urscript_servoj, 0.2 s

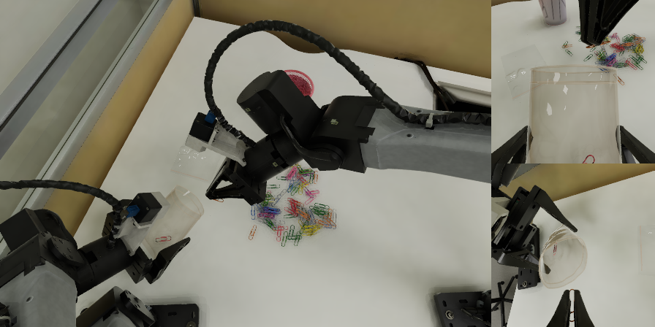R joints 57 118 88 -21 -35 2, 200 179 129, -21 75 -63, 87 -15 -47, 6. L joints 40 50 18 -58 57 91, 159 259 84, 55 -64 -54, -77 -64 -2, 83. Camera 25 143 592, 44 -4 -90, -4 -100 2
servoj([0.9999, 2.0537, 1.5409, -0.3744, -0.6184, 0.0298]) # right
rq_move(238) # right
servoj([0.7022, 0.8645, 0.3057, -1.0070, 0.9995, 1.5830]) # left
rq_move(28) # left

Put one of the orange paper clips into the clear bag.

servoj([1.0059, 2.0358, 1.5519, -0.3488, -0.6342, 0.0289]) # right
rq_move(247) # right
rq_move(38) # left
